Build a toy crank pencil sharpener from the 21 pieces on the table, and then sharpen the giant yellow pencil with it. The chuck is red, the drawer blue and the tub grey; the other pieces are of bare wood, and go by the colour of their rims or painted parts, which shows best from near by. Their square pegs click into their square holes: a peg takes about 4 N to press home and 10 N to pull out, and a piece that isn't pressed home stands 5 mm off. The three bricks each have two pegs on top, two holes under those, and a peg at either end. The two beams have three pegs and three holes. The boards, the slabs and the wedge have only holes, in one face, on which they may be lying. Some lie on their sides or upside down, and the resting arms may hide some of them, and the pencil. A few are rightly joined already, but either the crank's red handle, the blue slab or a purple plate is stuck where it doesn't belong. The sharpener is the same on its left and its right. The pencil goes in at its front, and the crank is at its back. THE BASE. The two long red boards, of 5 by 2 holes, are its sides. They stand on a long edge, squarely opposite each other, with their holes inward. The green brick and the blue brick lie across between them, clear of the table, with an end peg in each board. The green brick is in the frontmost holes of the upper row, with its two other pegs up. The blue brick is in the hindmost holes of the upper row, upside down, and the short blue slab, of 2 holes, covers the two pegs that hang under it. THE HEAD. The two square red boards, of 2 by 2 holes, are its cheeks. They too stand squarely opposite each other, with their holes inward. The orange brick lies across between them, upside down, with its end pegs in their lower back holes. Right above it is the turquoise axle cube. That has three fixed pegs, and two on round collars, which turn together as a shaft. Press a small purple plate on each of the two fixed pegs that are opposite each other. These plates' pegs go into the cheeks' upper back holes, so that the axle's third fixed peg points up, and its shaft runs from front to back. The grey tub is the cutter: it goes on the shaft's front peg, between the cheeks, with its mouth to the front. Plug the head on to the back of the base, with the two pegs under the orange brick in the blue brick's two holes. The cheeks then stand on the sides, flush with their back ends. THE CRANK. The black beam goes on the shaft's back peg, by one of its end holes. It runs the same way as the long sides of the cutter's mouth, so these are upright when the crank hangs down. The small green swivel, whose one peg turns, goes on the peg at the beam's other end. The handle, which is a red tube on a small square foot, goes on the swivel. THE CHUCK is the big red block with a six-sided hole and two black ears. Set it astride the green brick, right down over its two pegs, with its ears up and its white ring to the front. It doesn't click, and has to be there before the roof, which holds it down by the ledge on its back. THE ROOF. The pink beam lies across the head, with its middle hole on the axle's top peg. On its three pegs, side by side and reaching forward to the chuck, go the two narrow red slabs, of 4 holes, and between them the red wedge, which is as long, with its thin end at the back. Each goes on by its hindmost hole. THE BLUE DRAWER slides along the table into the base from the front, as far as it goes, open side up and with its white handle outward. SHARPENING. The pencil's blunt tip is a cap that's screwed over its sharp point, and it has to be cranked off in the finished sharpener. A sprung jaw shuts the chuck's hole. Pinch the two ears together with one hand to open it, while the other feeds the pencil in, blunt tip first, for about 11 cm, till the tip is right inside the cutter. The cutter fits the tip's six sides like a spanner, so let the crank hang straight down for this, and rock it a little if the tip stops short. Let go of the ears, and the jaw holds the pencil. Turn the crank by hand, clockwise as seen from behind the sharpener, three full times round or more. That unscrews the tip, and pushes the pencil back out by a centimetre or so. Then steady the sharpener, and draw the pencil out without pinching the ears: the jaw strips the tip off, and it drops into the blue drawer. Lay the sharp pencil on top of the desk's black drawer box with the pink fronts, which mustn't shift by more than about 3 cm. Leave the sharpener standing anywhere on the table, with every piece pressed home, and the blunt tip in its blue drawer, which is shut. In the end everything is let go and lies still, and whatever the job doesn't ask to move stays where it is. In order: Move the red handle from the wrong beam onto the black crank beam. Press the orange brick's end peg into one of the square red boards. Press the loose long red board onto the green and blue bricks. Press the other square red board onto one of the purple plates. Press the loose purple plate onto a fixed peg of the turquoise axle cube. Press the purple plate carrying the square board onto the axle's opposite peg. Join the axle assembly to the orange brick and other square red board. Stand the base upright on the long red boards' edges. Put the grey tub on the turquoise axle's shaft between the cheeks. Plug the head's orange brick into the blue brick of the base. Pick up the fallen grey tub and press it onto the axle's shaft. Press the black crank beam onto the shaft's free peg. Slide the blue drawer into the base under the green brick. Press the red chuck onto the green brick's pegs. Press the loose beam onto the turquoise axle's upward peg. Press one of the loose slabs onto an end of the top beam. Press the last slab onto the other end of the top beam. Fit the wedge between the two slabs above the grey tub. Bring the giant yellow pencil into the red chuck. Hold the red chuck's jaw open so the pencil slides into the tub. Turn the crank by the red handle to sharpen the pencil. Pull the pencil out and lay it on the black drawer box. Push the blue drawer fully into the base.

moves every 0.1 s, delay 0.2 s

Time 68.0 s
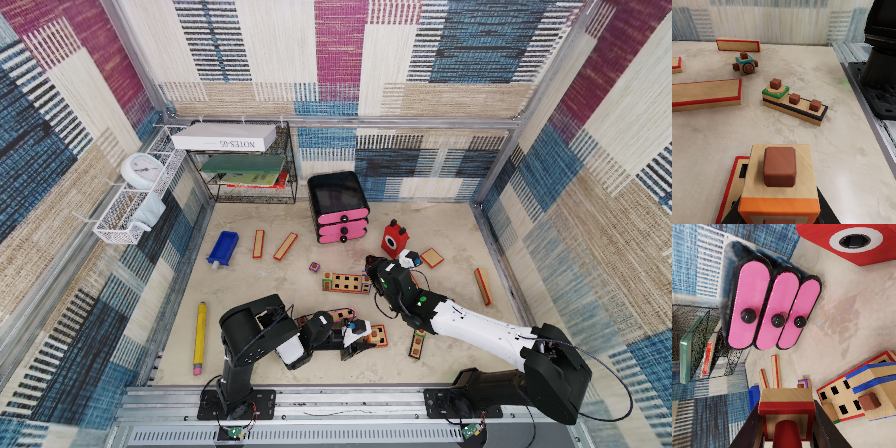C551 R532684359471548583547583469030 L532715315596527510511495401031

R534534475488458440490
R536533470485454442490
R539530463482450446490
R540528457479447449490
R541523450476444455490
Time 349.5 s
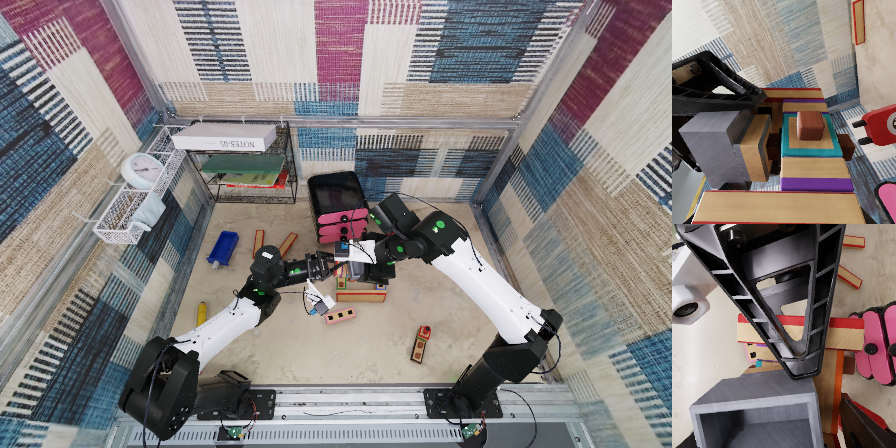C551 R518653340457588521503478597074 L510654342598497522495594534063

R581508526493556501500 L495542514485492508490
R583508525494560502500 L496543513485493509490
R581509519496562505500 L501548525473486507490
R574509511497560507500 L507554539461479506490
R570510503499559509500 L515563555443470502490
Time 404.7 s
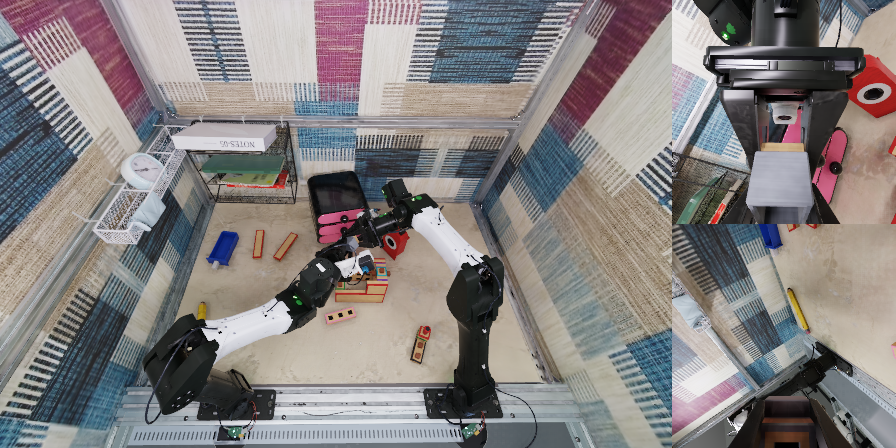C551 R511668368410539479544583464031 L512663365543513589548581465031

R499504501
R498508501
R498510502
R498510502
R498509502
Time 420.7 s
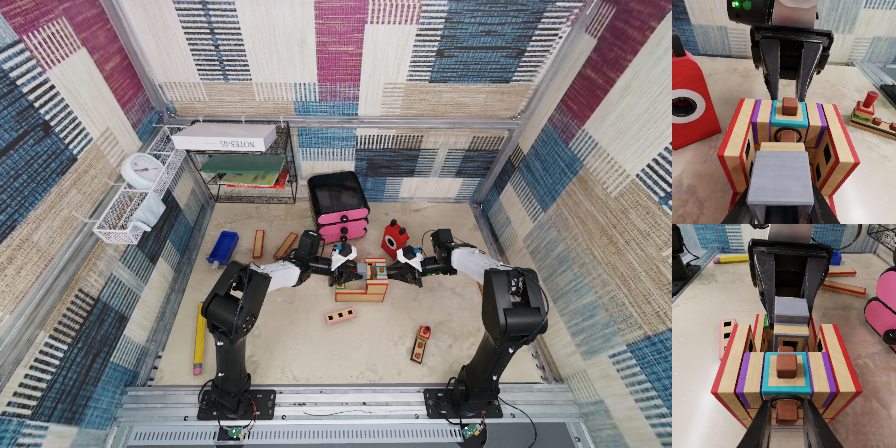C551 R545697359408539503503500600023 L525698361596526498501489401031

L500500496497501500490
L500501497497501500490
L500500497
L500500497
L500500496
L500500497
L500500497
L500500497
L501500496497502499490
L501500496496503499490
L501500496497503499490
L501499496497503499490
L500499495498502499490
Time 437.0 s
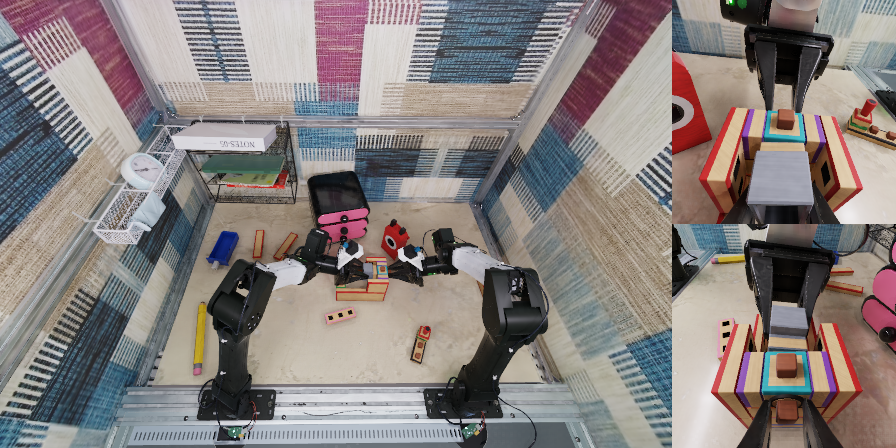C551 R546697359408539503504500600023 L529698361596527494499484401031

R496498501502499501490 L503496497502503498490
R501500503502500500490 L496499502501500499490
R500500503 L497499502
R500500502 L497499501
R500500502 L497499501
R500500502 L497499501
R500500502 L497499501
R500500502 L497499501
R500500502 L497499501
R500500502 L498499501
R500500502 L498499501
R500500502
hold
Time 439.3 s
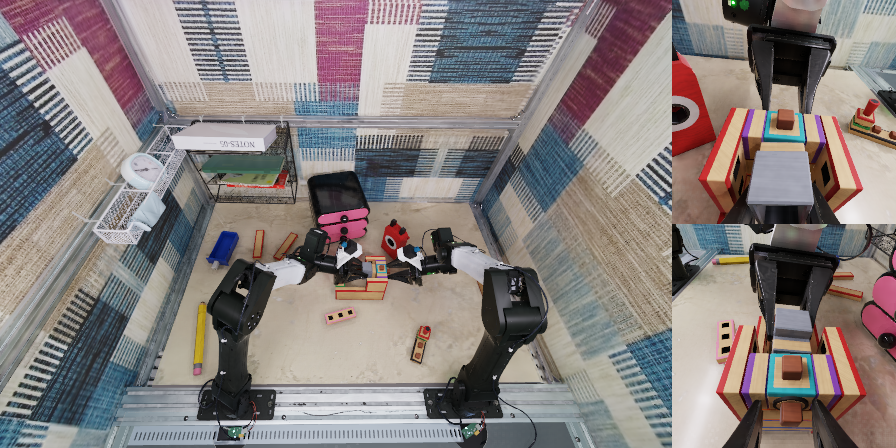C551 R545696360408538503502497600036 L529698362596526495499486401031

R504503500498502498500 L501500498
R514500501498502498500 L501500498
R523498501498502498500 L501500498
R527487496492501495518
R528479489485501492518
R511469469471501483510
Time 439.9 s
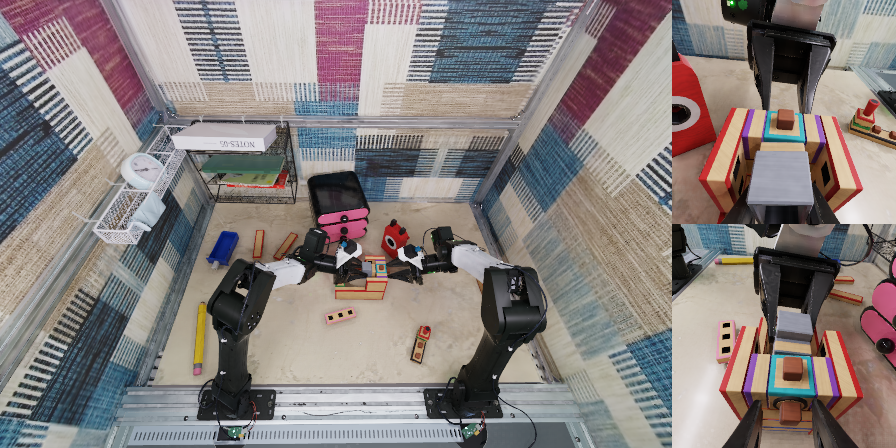C551 R546694360407538502500495600040 L529698362596526495499486401031

R495465450458500475500
R486477427447503462500
R483485413443506452500
R496504406444515441500
R509518410449521433500
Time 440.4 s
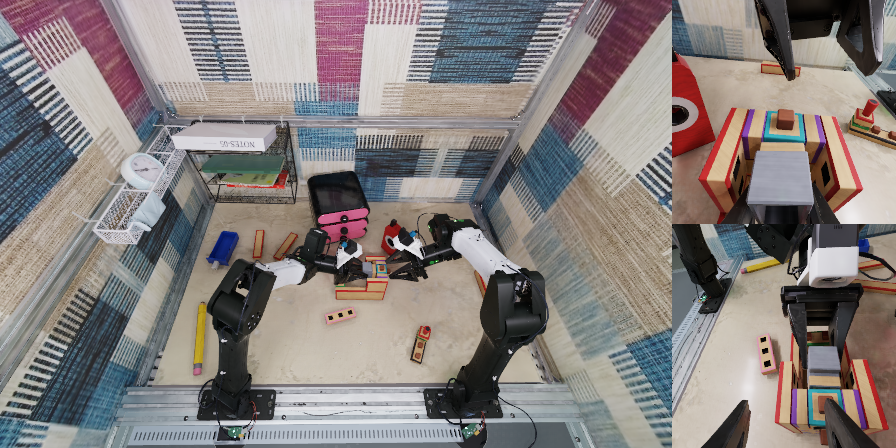C551 R540680350415550484496525597053 L529698362596526495499486401031

R525529419459530427500
R536535426468536423500
R548536438483543423500
R555534450497547424500
R561530465513552430500
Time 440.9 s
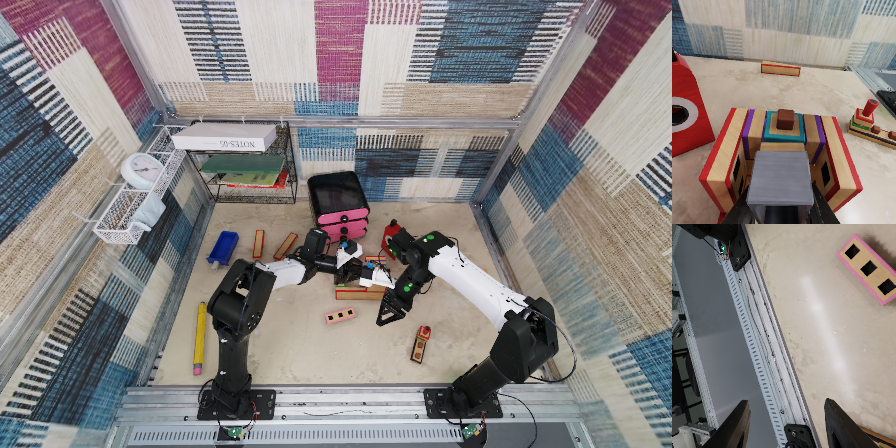C551 R533684314457579456541560568053 L529698361596526495499486401031

R563527478525555435500
R562523494538559447500
R560520505549561456500
R554521518558562472500
R547521528565562484500
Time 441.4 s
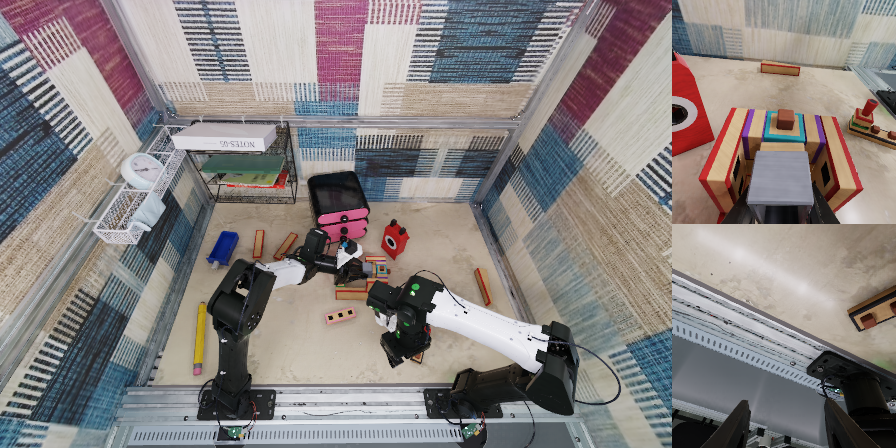C551 R544693294502595468590512543053 L529698361596526495499485401031

R537528536565557498500
R527533542563552509500
R517531545552541514500
R508524545541530516500
R501514542530520514500
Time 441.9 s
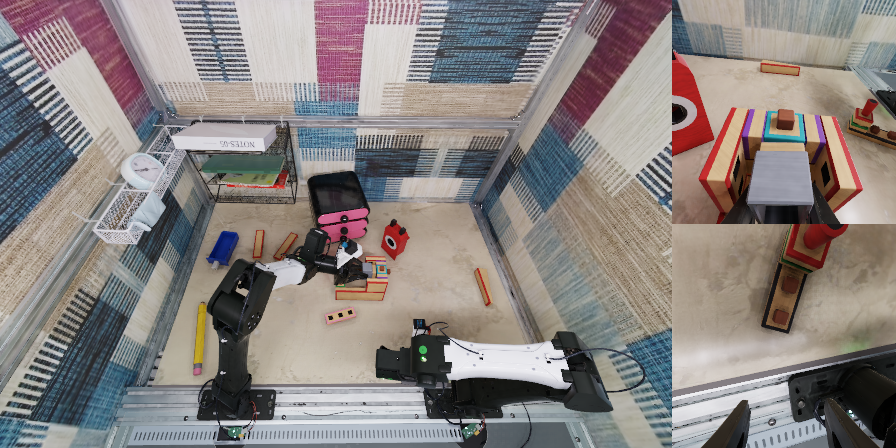C551 R561706290524595518596479483053 L529698361596526495499485401031

R502510537522513509500
R503503532518509506500
R504498527516506503500
R506495523514504501500
R508494522514504500500
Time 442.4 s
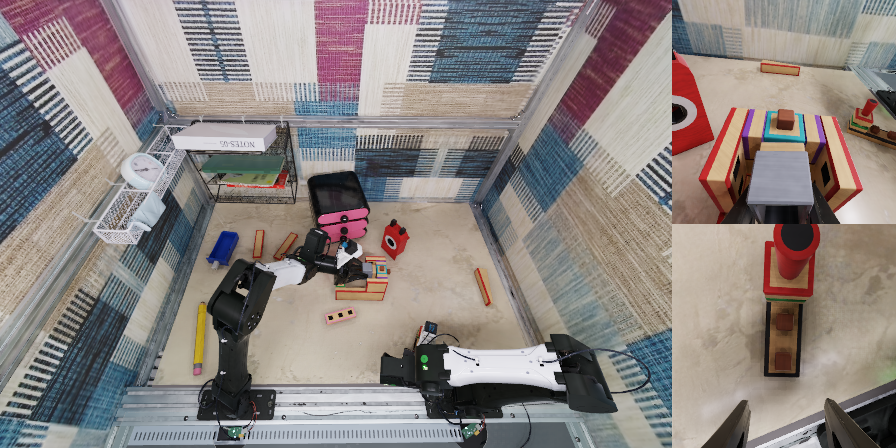C551 R562714296518593532593495463053 L529698361596526495499485401031

R510494521513504499500
R511494520513504499500
R511494520513504498500
R512494520513504498500
R512494520513504498500
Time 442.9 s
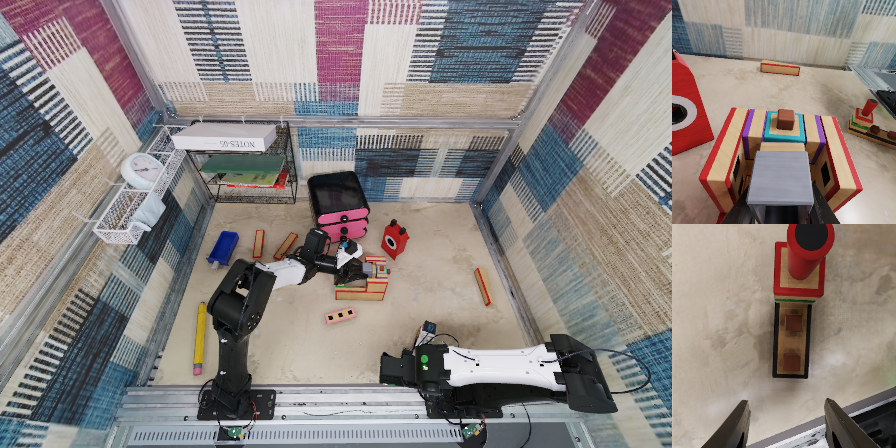C551 R561714296516593533593497462053 L529698361596526495499485401031

R512494520513504498500
R512494520513504498500
R511493520513504498500
R511494520513504498500
R510493518512504498500
R509494517511504498500
R509494517511504498500
R509494517510503498500
R509494517510503498500
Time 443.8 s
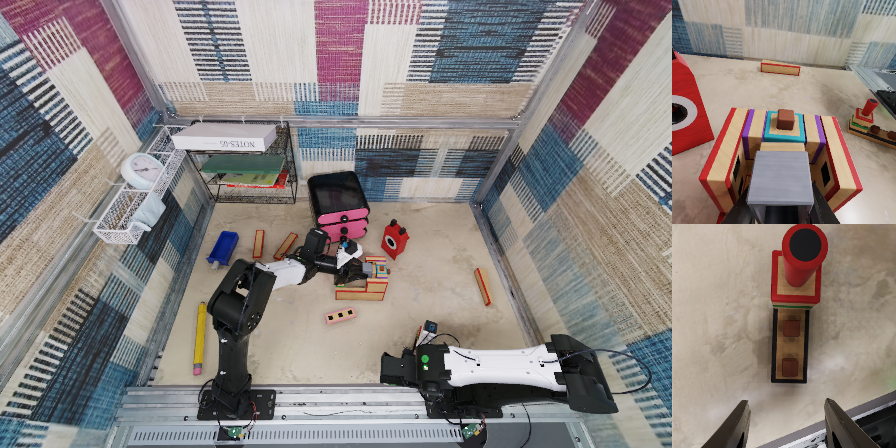C551 R561714297517592534592497462053 L529698361596526495499485401031

R509494516510503498500
R508494516510503498500
R508494516510502498500
R508494516510502498500
R508494516510502498500
R508494515510502498500
R508494516510502498500
R508494516510502498500
R508494516510502498500
R508494515510502498500
R508494515510502498500
R507494514510502498500
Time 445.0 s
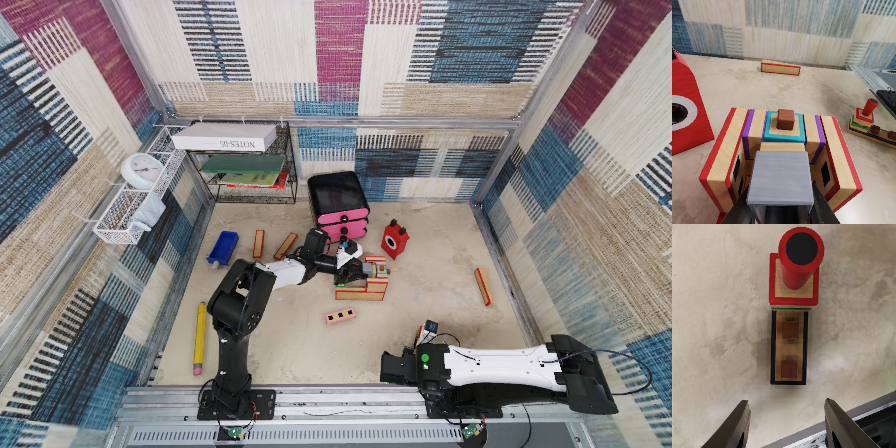C551 R561714298517592534592498461053 L529698361596526495499485401031

R507495513509502498500
R507495513509502498500
R507495512509502498500
R507495512508502498500
R507495512508502498500
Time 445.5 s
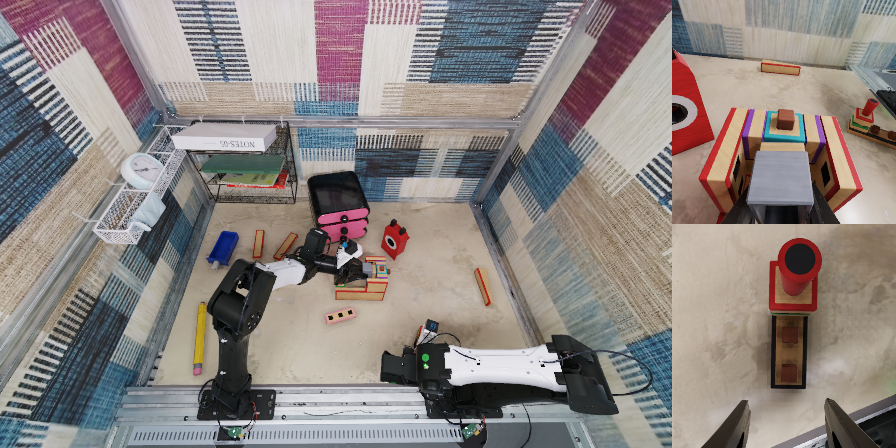C551 R562714298517592536592498460053 L529698361596526495499485401031

R507495512508502498500
R507495512508502498500
R507495512508502498500
R507495512508502498500
R507495512508502498500
R506495511507501499500
R504496508506501499500
R503497505504500499500
R502498503503500498500
R502499502
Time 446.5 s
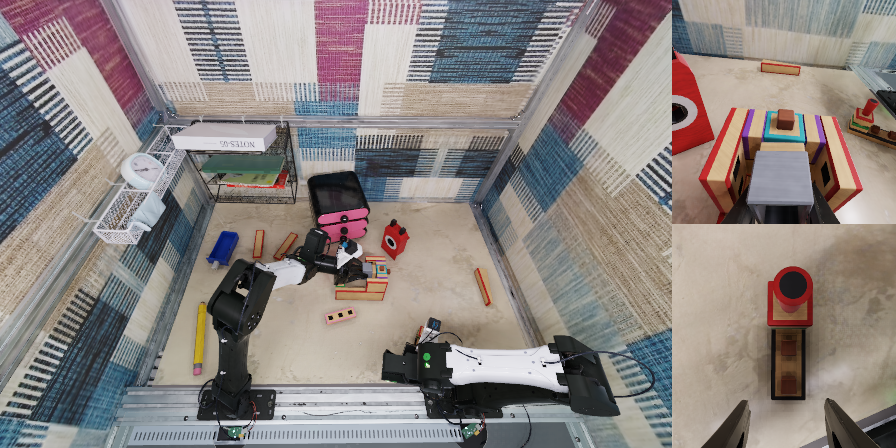C551 R563713300518590540591500459053 L529698361596526495499485401031

R503499502
R503499502
R505506504502499498500
R508512507503499497500
R508518510502499498500
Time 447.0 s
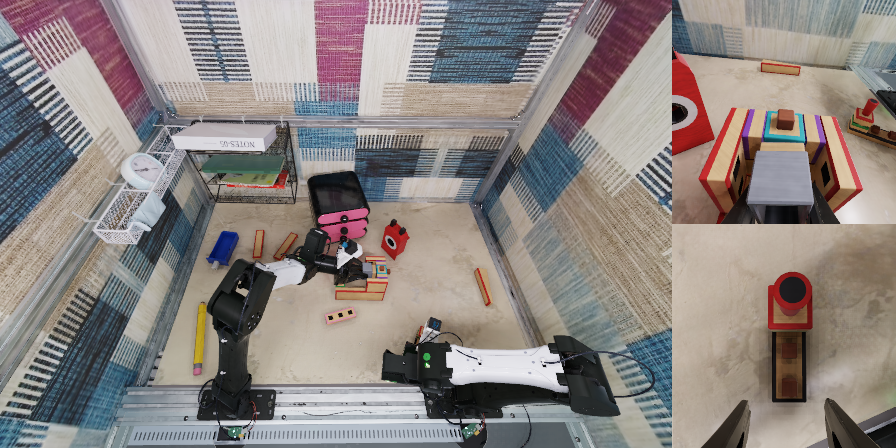C551 R563713301519589541591500458053 L529698361596526495499485401031

R503519514
R498517514502498501500
R495516514502497502500
R493512512502496502500
R498513509502497500500
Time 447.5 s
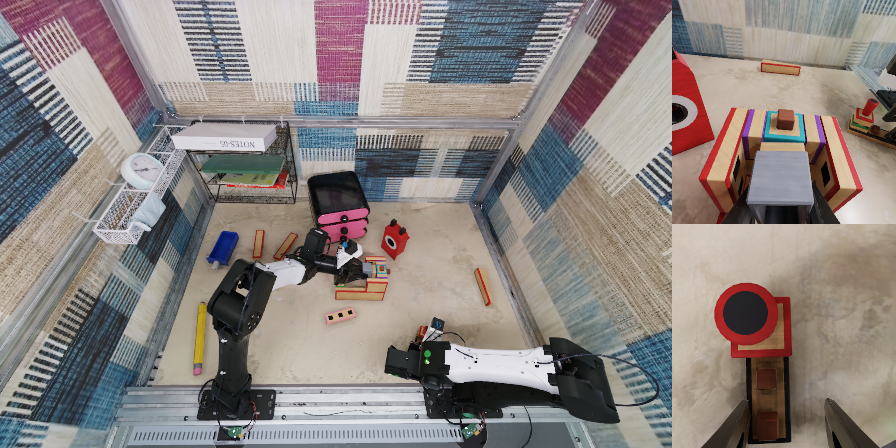C551 R568719304522589541590498456053 L529698361596526495499485401031

R500509505501497498500
R496503504501497500500
R495500504502497500500
R496500504
R497500503
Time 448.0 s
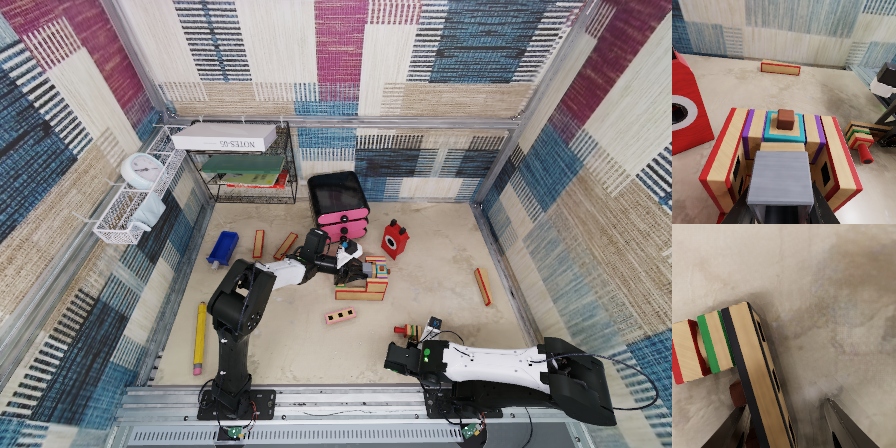C551 R568723305521589542590499457053 L529698361596526495499485401031

R497500503
R498500503
R498500503
R498500503
R498500503
R498500503
R498500503
R498500503
R498500502
hold
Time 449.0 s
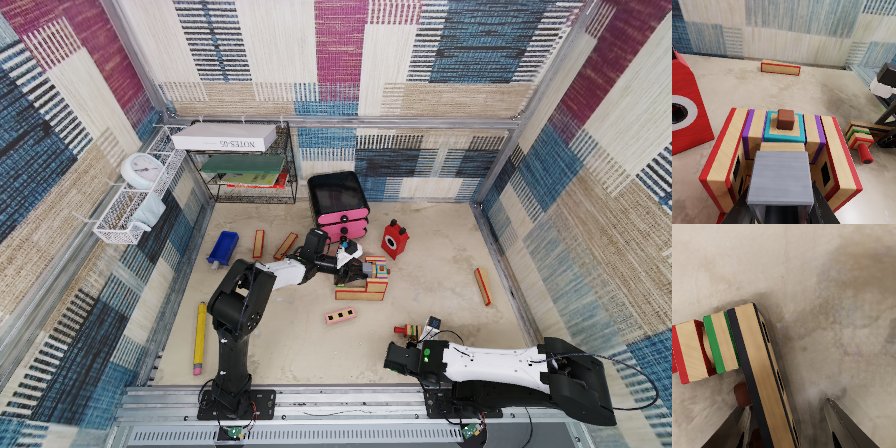C551 R567723306520588542591499458053 L529698361596526495499485401031

hold
hold
R499500500500500500460
R500500500500500500460
R500500500500500500465
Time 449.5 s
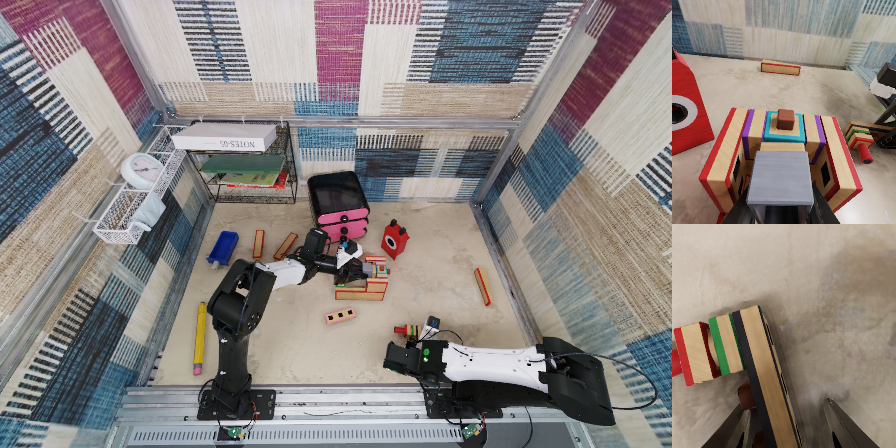C551 R567723306520588543591499459044 L529698361596526495499485401031

R500500500500500500472
R500500500500500500472
R500500500500500500472
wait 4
R498489500
R497479500
R497460500498501500490
R497445500497502501490
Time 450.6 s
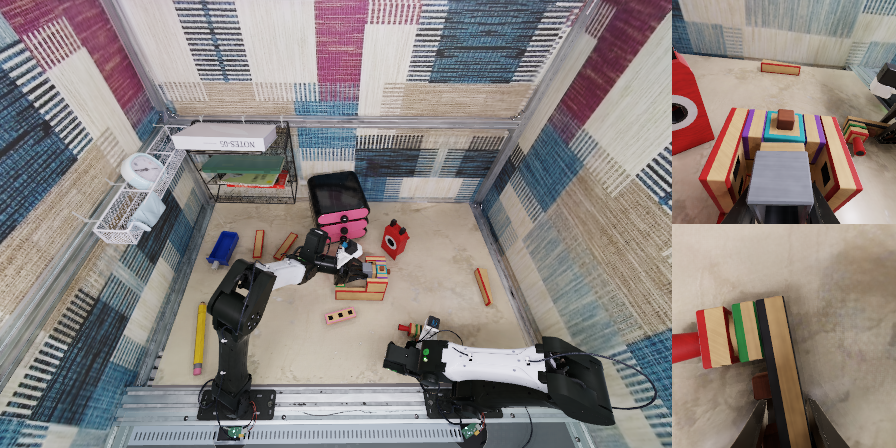C551 R567722306521588543591499459029 L529698361596526495499485401031

R499433497489508501490
R504429492480513499490
R504444488469519500490
R503462483460522502490
R498482483455524507490
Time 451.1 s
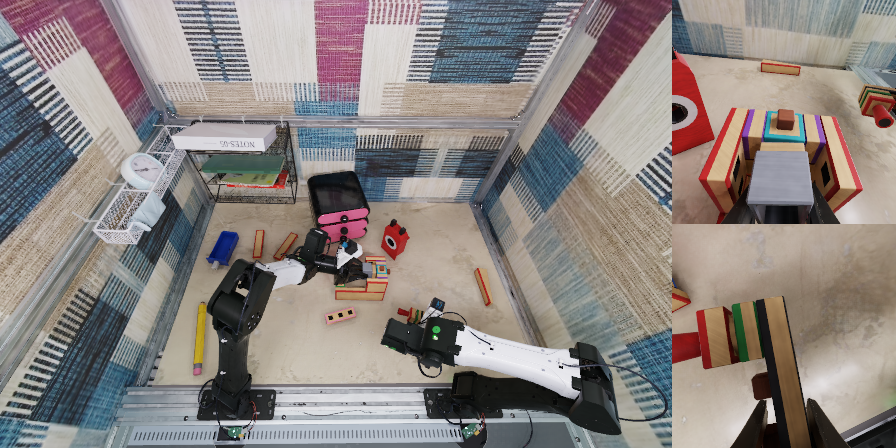C551 R562699310518591537586504450029 L529698361596526495499485401031

R489490485454525514490
R478491495458526523490
R471490503462527529490
R470488516467528534490
R469486526471528537490
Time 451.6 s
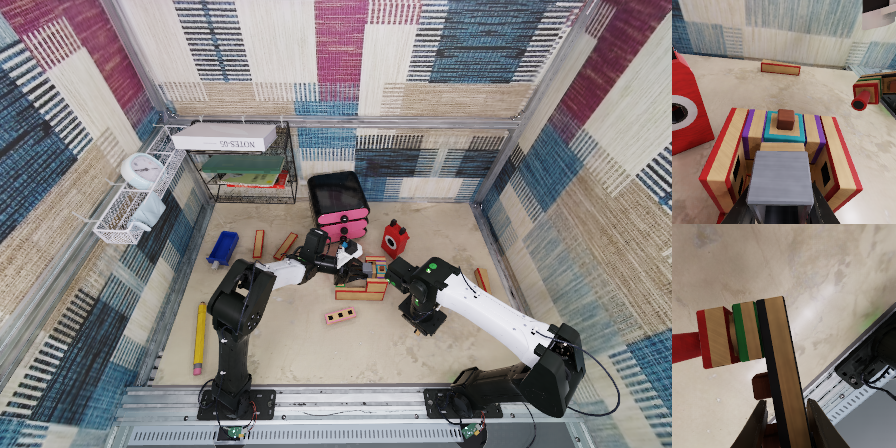C551 R560693314508599486563484424029 L529698361596526495499485401031

R474484538476529540490
R478483547480530542490
R488485555486531543490
R495487562490531543490
R503499561496529541490
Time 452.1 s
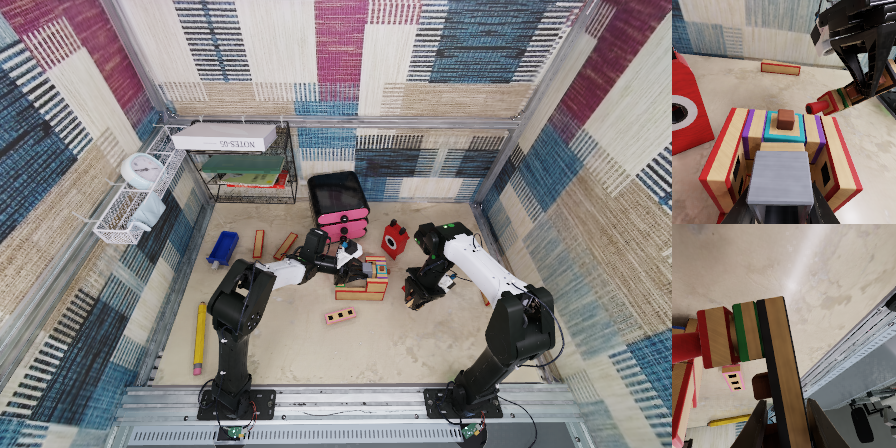C551 R558693331459585467533480408029 L529698361596526495499485401031

R507510561500527538490
R504516551504523532490
R499519541505519527490
R483510529505513521490
R470501522505510517490
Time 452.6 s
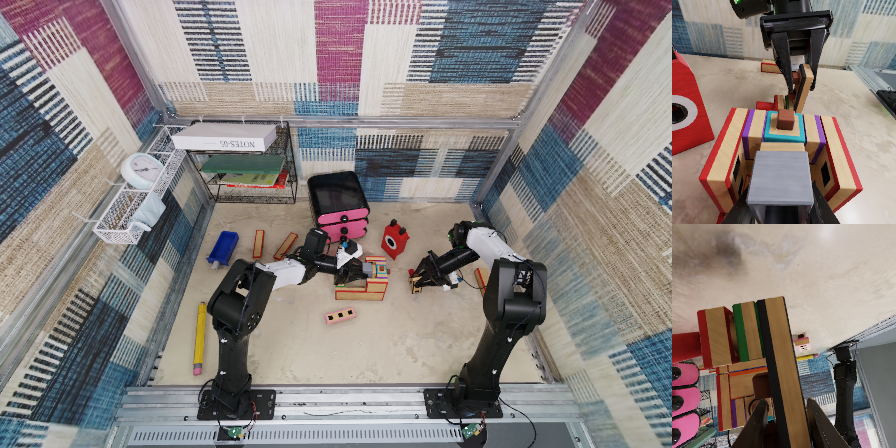C551 R566702351422561485504482402029 L529698361596526495499485401031

R465493516503507513490
R465488510502505511490
R472482509502504510490
R477480508502504509490
R483480506502503508490
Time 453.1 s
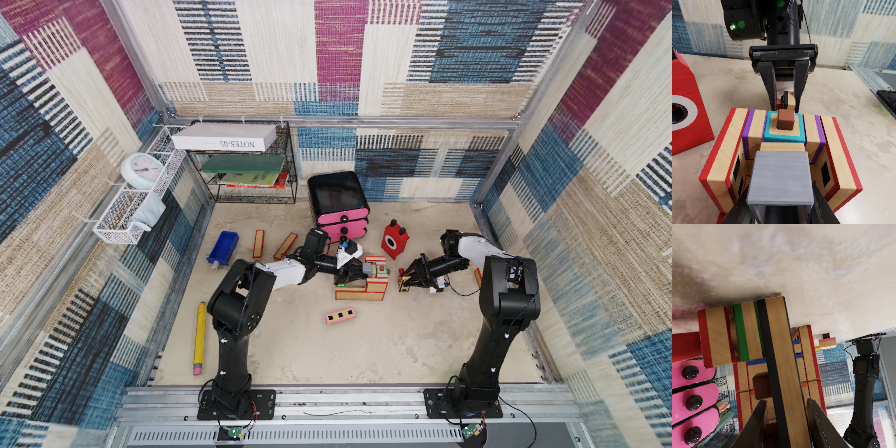C551 R560709355416554493499485401029 L529698361596526495499485401031

R487480504502502508490
R490480503501502508490
R492480502501502508490
R492480501501501508490
R492480501502501508490
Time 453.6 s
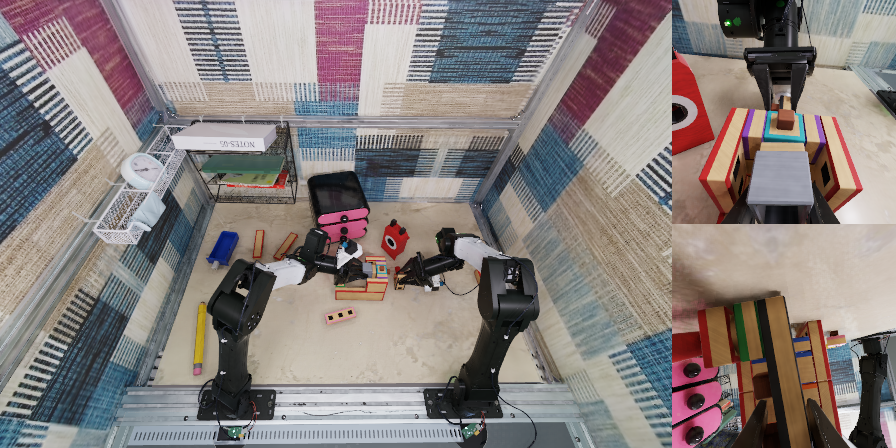C551 R556709357416554495497486401028 L529698361596526495499485401031

R492480501502501508490
R492480501502501508490
R492480501502501508490
R492481501501501508490
R492483500501501508490
R494488500500501506490
R495491500500500505490
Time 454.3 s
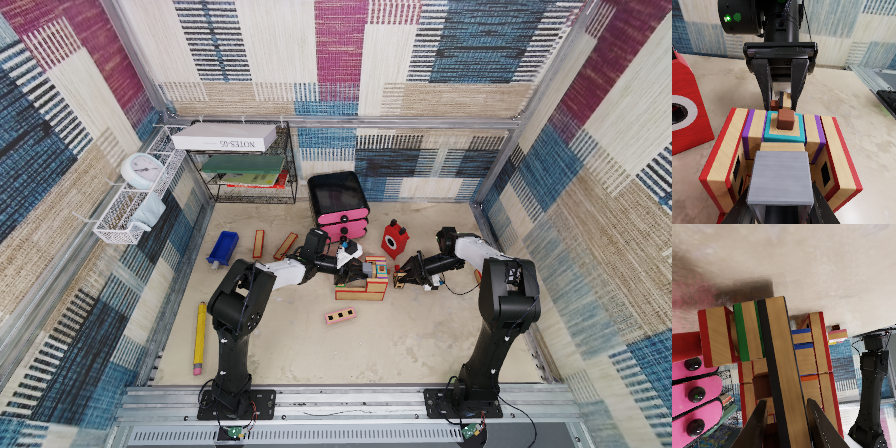C551 R556706357414552496496487401028 L529698361596526495499485401031

R495492500500500504490
R495493500500500504490
R496493500500500504490
R496493500500500504490
R496493500500500504490
R496493500500500504490
R496493500500500504490
R496494500500500503490
R497495500
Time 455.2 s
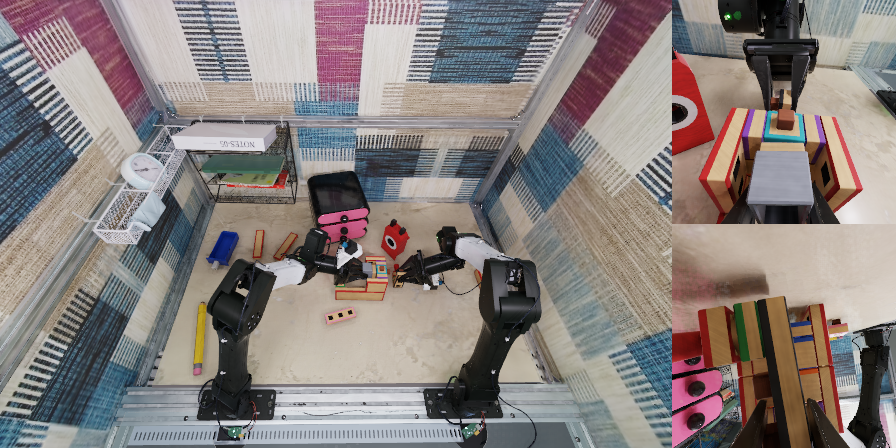C551 R555705357413549497496487401028 L529698361596526495499485401031

R498497500
R499497500
R499498500
R499498500
R499498500
R499498500
R499498500
R499498500
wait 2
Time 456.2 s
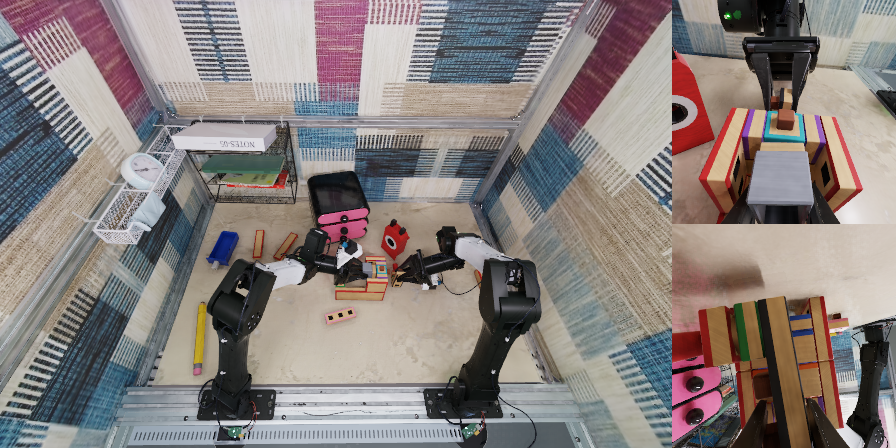C551 R554704357412548497496487401028 L529698361596526495499485401031

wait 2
R497499499501501501490
R494497497
R491497495502501502490
R490497496503502502490
R494499499502502502490
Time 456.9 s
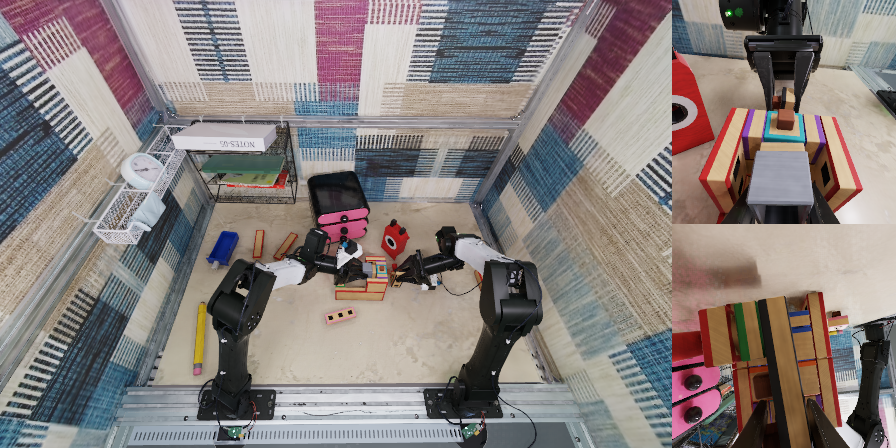C551 R553703357412547497496487401028 L529698361596526495499485401031

R497500502
R500501504
R500502503
R501503502
R501503501
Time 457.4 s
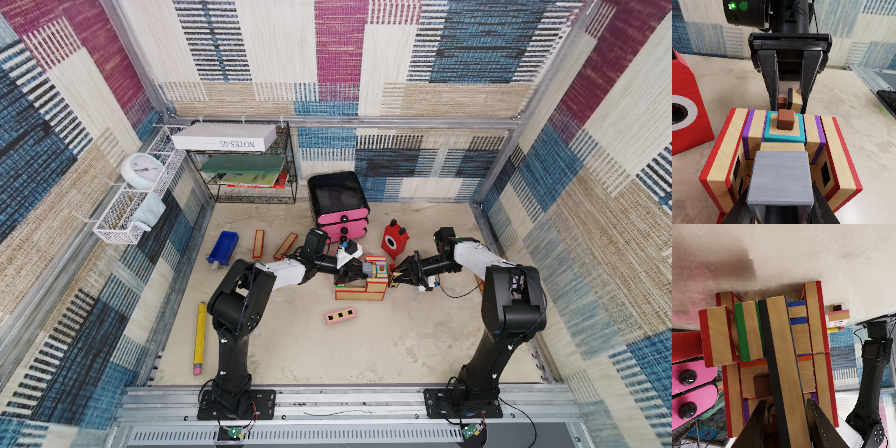C551 R551702356411546499495489401028 L529698361596526495499485401031

R501503501
R501503501
R501503501
R501503501
R501503501
R501502500
R501502500
hold
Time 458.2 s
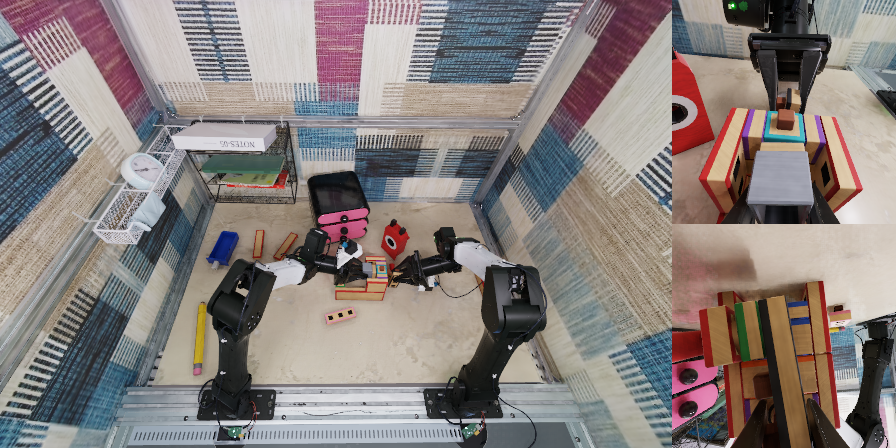C551 R551702356411546500495489401028 L529698361596526495499485401031

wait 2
R500503501500499499490
R499505501500498497490
R499505501500498497490
R500505502500498497490
R500505502499499497490
R500505502499499497490
R500505501499499497490
R500505501499499497490
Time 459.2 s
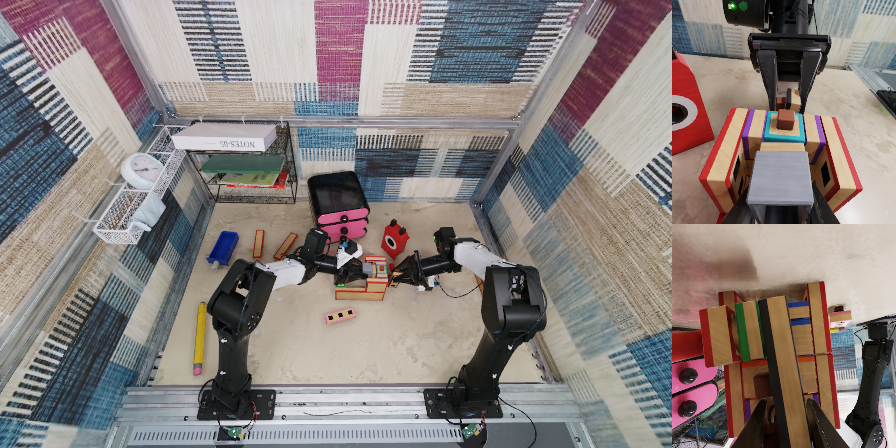C551 R551702356411546500495490401028 L529698361596526495499485401031

R500505501499499497490
R500505501499499497490
R500506501499499497490
R500505501
R500504501
R500503500
R500503500
R500503500
R500503500
R500503501
R500503501
R501502501
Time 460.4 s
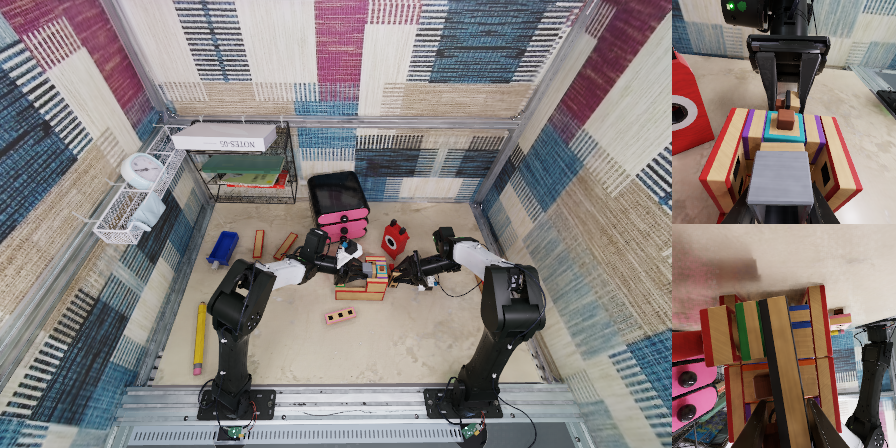C551 R550703356412547499495490401028 L529698361596526495499485401031

hold
hold
hold
R499502500
R498502499
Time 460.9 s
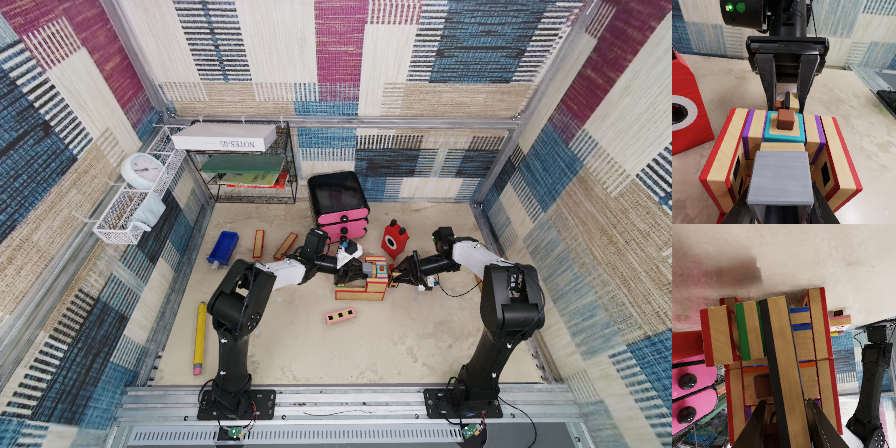C551 R550703356412548499496489401028 L529698361596526495499485401031

R496502499
R494501499
R493501500
R493501500
R497501500
R499501500
hold
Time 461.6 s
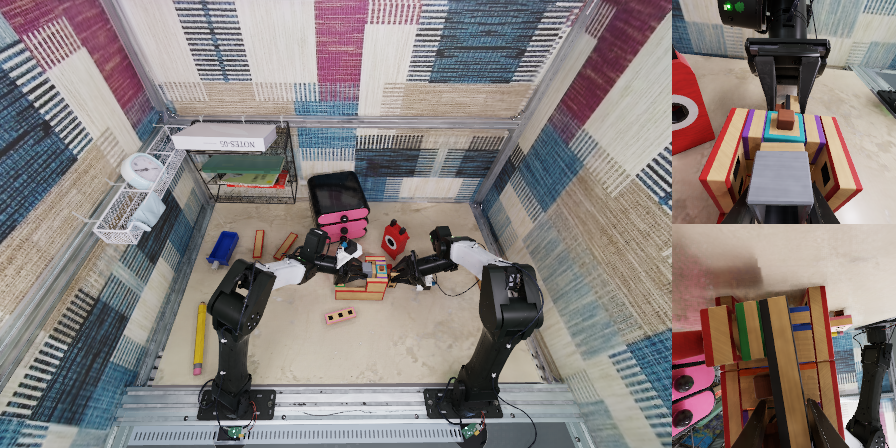C551 R549703356412548498496489401028 L529698362596526495499485401031

hold
hold
R499501499
hold
hold
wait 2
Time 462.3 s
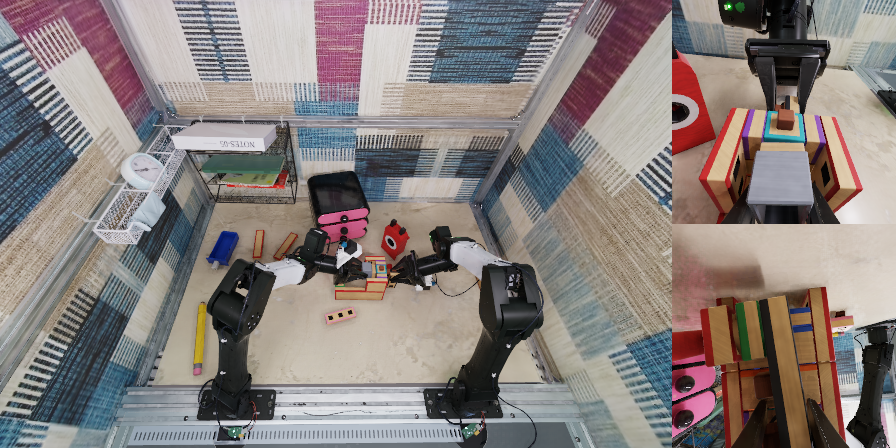C551 R549704356412548498496489401028 L529698362596526495499485401031

hold
hold
R499498499
R499498499
R499498499
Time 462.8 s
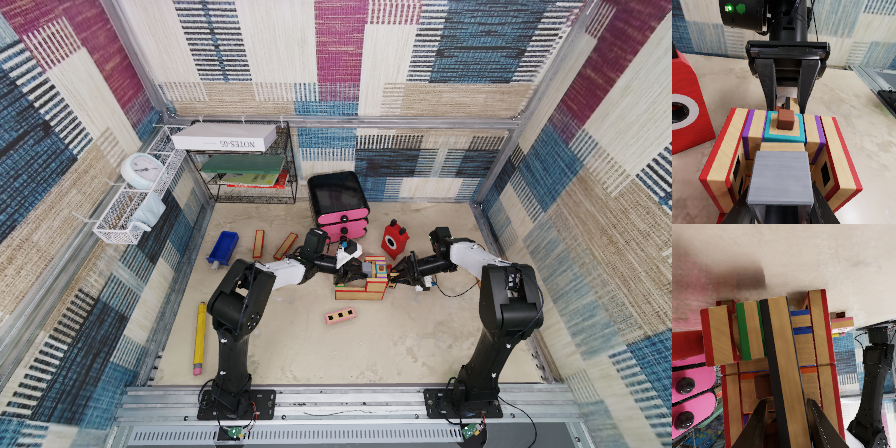C551 R549704356412548499495489401028 L529698362596526495499485401031

R499498499
R498497499
R497497499
R497497499
R495496499
R493496499
R491496499
R490496499
R483492496502496504490 L505498495501502499490
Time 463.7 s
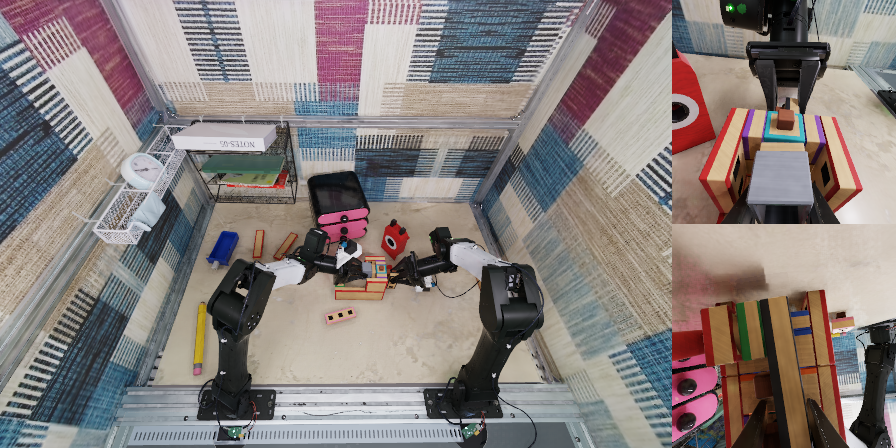C551 R549705356412548499494488401028 L529698362596526495499485401031

R477488492501493507490 L510496491501504499490
R471484488502491509490 L515493487502506498490
R465480485502489512490 L519491483503507497490
R465481485501490512490 L519491484502507497490
R466481486501490512490 L519491484503507497490
R466481486501490512490 L519491484503507497490
R467481485501490512490 L519491484503507497490
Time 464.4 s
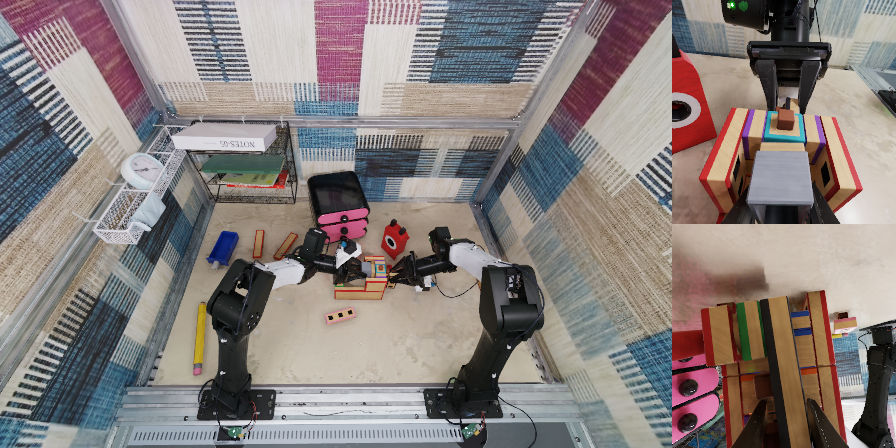C551 R548705357413549500494488401028 L528698362596527496500485401031

R474485489501492509490 L514494488502505498490
R482489492501494506490 L509496492502504499490
R489493495501496504490 L505498496501502499490
R496496498501498501490 L501500499500500500490
R495496498
R494496498501498502490 L501500498
R494496498501497502490 L501500499
R494496498501498502490 L501500499
R494496498501498502490 L501500499
R494496498501498502490 L501500498
R494496498501497502490 L501500499
R494496498501497502490 L501500498
R494496498501498501490 L501500498
R494496498 L501500499
R494496498 L501500499
R495496498501498502490 L501500499
R494496498501498502490
R498496499
R501496499 L500500500
R501496499
R501495499
R500494498
R500493498
